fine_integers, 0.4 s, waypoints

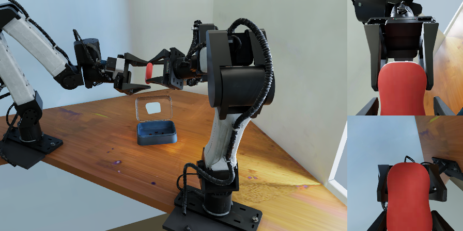R 192 -24 229, -2 96 -27, -60 -23 -77, 50. L 205 -1 209, 28 -96 3, -60 -20 -77, 65. Camera -513 -475 571, 76 41 -50, 47 -88 -1
19193,-2388,22863,-17782,5773,4698,4987,20483,-114,20851,9405,-17788,20267,6516

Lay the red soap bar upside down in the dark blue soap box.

19361,-2479,22780,-17795,5814,4632,4526,20624,-69,21063,9430,-17752,20352,4847
